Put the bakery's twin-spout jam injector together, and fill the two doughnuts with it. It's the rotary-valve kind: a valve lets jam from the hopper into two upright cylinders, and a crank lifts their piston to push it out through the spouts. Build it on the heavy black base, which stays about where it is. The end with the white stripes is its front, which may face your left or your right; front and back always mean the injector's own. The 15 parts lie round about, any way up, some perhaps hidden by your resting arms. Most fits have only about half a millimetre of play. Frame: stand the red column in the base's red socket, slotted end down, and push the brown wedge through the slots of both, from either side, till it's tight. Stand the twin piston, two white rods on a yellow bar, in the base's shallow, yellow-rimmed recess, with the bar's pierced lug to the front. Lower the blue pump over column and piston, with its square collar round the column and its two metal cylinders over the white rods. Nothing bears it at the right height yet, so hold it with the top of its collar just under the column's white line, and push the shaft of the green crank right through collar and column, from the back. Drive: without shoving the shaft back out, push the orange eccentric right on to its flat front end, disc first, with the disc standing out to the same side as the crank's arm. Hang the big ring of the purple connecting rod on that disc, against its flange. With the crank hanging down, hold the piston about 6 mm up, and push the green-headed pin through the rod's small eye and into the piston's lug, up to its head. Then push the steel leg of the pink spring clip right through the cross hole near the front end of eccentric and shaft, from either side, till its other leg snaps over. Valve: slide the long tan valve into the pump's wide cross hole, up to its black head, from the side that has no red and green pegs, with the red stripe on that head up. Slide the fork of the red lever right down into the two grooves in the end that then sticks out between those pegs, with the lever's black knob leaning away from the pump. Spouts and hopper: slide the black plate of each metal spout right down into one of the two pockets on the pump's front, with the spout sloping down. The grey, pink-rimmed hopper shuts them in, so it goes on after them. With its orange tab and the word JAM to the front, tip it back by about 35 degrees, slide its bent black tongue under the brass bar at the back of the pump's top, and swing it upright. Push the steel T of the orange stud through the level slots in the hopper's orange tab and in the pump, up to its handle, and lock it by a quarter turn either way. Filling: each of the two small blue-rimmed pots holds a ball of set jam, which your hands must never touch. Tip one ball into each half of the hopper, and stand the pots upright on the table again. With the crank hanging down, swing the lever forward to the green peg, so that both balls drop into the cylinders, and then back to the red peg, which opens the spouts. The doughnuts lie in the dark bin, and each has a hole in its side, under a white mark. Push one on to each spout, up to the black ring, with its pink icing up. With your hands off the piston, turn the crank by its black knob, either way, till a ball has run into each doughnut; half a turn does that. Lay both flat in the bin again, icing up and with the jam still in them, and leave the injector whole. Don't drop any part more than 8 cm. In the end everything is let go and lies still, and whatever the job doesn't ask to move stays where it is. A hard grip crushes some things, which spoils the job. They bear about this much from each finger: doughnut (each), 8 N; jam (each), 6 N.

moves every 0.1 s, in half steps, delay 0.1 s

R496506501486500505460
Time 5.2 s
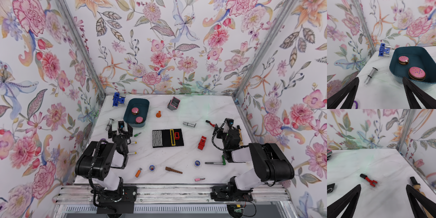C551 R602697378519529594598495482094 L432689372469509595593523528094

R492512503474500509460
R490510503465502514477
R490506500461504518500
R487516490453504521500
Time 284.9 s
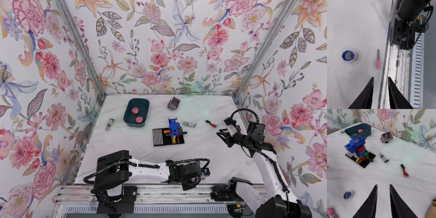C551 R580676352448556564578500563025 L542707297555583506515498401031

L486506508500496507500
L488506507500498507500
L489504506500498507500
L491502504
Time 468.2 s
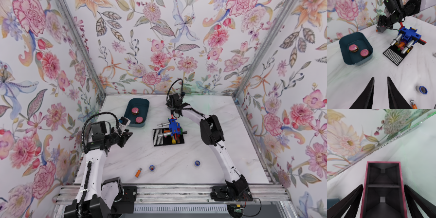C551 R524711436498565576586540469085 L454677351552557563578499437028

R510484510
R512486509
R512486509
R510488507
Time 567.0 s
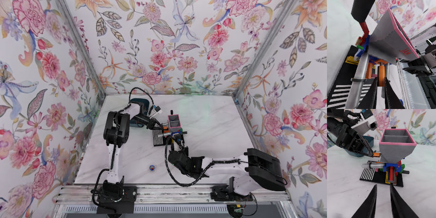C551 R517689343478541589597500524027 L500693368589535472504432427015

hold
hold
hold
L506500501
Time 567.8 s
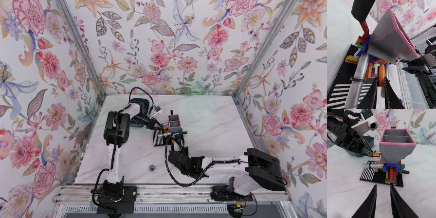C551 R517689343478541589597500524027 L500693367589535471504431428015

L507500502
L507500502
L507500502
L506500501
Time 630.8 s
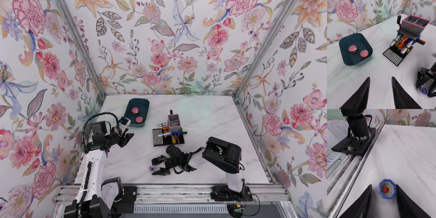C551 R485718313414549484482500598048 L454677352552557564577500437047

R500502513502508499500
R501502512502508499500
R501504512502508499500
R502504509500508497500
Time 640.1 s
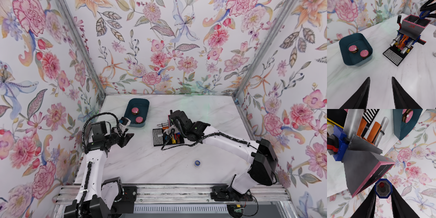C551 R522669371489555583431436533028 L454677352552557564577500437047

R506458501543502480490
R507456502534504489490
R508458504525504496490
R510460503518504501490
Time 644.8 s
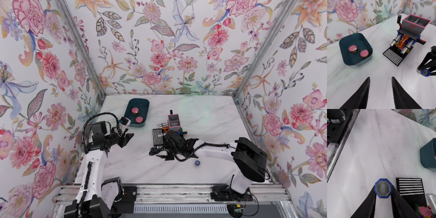C551 R492704329429570509489476596028 L454677352552557564577500437047

R456532446465492534490
R458522444466490538490
R465516451470490533490
R474518449470488530490
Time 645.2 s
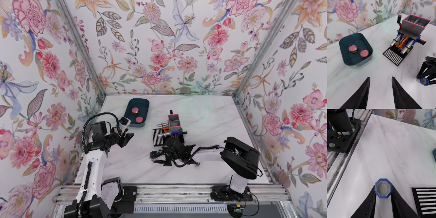C551 R488711322420561500490488599028 L454677352552557564577500437047

R476506453473488531490
R481506452475488529490
R486506458479488521490
R487508470485490517490
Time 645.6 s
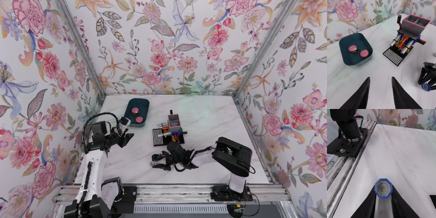C551 R487713317414551493489495599028 L454677352552557564577500437047

R489510478488492511490
R492520483490492507490
R497528482490492503490
R498528481490492503490
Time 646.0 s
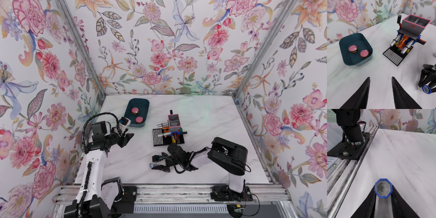C551 R485714316412547492489496599028 L454677352552557564577500437047

R499528483490492503490
R499526483490492503490
R499520483491492502490
R501514484491492502490
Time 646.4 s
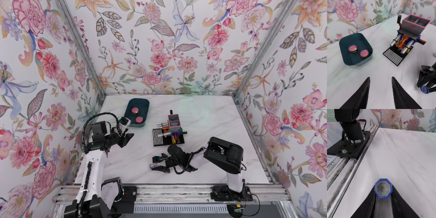C551 R485716316412546491488496599028 L454677352552557564577500437047

R501512484491494502490
R501512484490494500490
R503516485492494499490
R502514486492494499490
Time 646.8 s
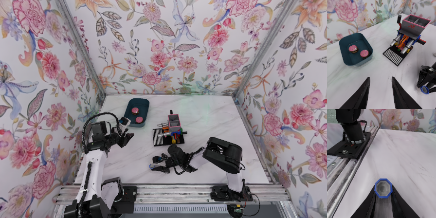C551 R485716315411545490487497599028 L454677352552557564577500437047

R503508490494496499490
R501502494
hold
hold
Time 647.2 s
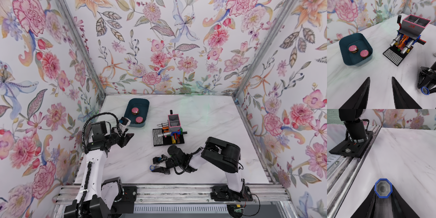C551 R485717314412545487485500599028 L454677352552557564577500437047

hold
R500504503
R500506503
R500510503
R500512503
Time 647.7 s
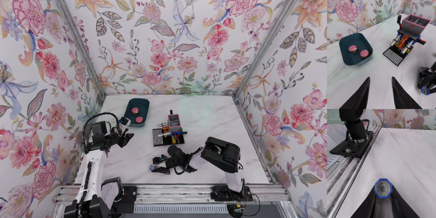C551 R485718314412545487485500599028 L454677352552557564577500437047

R500508503
R500506503
R501506502
R501506502
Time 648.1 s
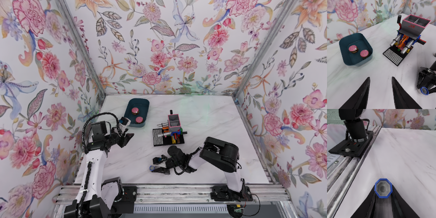C551 R485718314411544487485500599028 L454677352552557564577500437047

R501506502
R501506502
R501506502
R501506502
R501504502
R501504502
R501506502
R501504502
R501504502
R502502503500500500527
R502498506500500500527
R508494507500500500524
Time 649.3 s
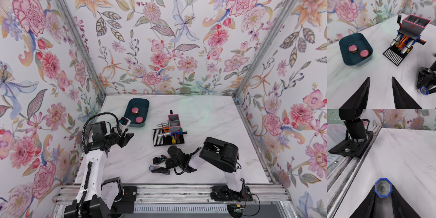C551 R485719314412545486485500599054 L454677352552557564577500437047

R512484506
R520476507
R529470508
R525470506
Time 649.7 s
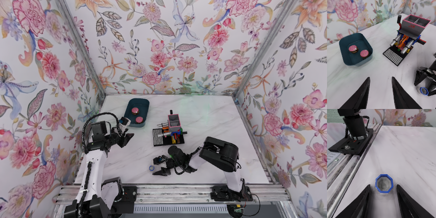C551 R488720314412546487486502599054 L454677352552557564577500437047

R520466503504498505500
R516464501505496506500
R517462502506496508500
R515460503504496509500
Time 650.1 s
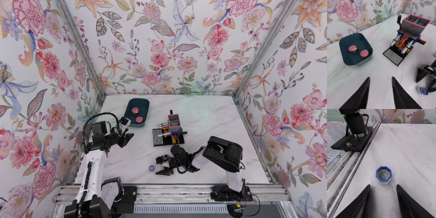C551 R491719315413548487486503599054 L454677352552557564577500437047

R514458505506496511500
R512458503506496511500
R510458503506496511500
R504462502506496511500
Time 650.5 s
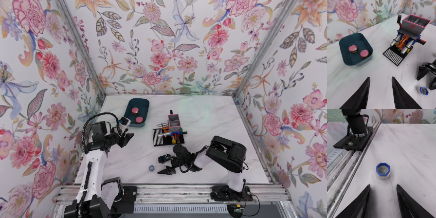C551 R494718315413548487487503599054 L454677352552557564577500437047

R498464501506496511500
R498466501504496509500
R497466500504496509500
R497466500506496511500
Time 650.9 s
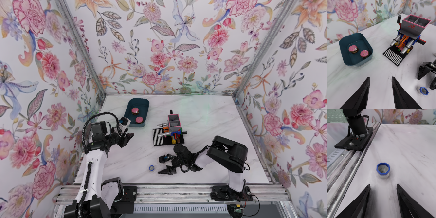C551 R494718315413548487487503599054 L454677352552557564577500437047

R497470502506496508500
R497482502505498506500
R498492501
hold
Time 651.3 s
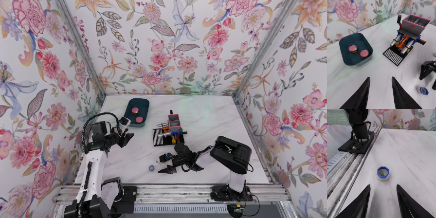C551 R494714315412545487485500599054 L454677352552557564577500437047

hold
hold
hold
hold
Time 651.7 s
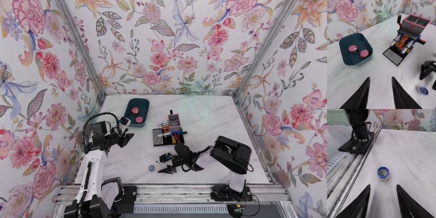C551 R494714315411544487485499599054 L454677352552557564577500437047

hold
hold
hold
R520480507496506491500 L515474523497510502484
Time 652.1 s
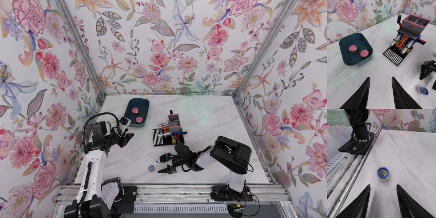C551 R494714315411544487485499599054 L454677352552557564577500437047

R544460514492514483500 L531450547494522505484
R556448520491520479500 L541434564493530508491
R557458522491522474500 L545442566493532510500
R558488516486522468500 L543460550490528510500
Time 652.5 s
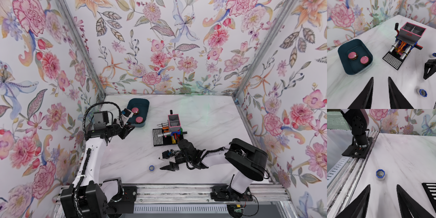C551 R499701318411544493491498600054 L459669362558559556570499428032

R559504515482522463500 L548466544491530512500
R557494519483522465500 L554472547491530512500
R551478524487522470500 L555480546490530510500
R551468527490524470500 L560488545490530510500
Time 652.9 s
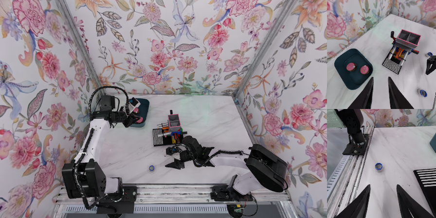C551 R506698320416555497500505600054 L467662372563563545558500418032

R552466526491524469500 L563494543488530511500
R554470524491524469500 L566498540488530511500
R556464528491526469500 L569508535488530511500
R560460532492528466500 L571514531488530511500
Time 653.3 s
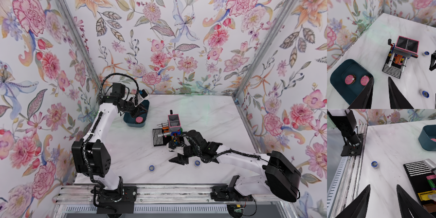C551 R512690324422562505510505599054 L478659381567567534545500411032

R560458532493528468500 L572520525488530511500
R561452534495528466500 L575526523490530510500
R565454536493528465500 L578532516490530513500
R564454537493528465500 L575536513490530513500
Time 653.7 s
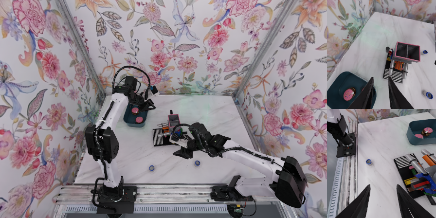C551 R518680331430571514523504597054 L490661388568570522531500405032

R563456543495528464500 L576542507490530513500
R562464545494528462500 L577548502488530511500
R560476545494526462500 L569550495488528511500
R559490551492526460500 L560548490490524510500
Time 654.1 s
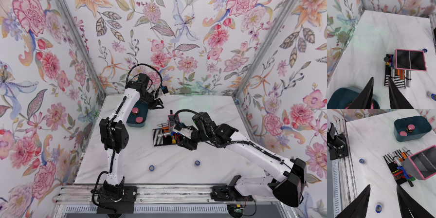C551 R524669339441577523536499593054 L503666392568573511517499401032

R553500550494524462500 L546544485490520510500
R548502549493522465500 L536538485492518509500
R540504540494518469500 L529530488493514508500
R535508533495514474500 L519526488492510506500
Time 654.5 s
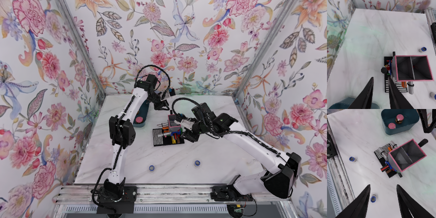C551 R529666347454584527545496589054 L510669391566575505508499400032

R532512529495512476500 L510524487492506506500
R528514527497510480500 L504520489494506505500
R523512523497508482500 L503518490494504505500
R520508520498508484500 L504518492492504503500
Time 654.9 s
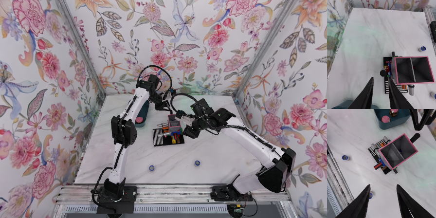C551 R532667351461587529548493587054 L511670391566575503507498400032

R519506521496508485500 L504518492494504502500
R519506521496508485500 L504518492494504502500
R519508521496506485500 L504512492
R515508513497506487500 L502510493
